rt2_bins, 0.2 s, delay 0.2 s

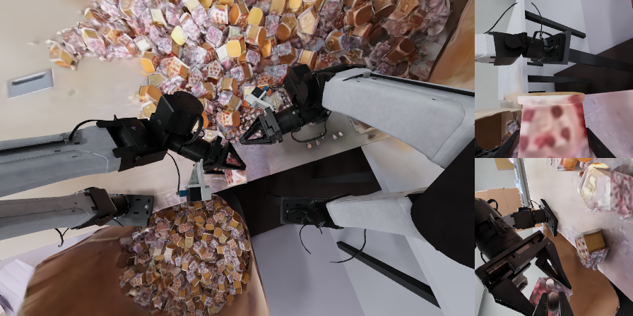R 191 -76 140, -36 87 -34, 5 -35 -94, 11. L 118 -52 129, -33 -83 -46, -11 52 -85, 56. Camera 69 -57 528, 19 0 -98, 3 -100 1

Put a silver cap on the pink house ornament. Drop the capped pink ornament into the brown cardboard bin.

0 128 128 128 128 128 128 255 128 128 129 127 126 127 129
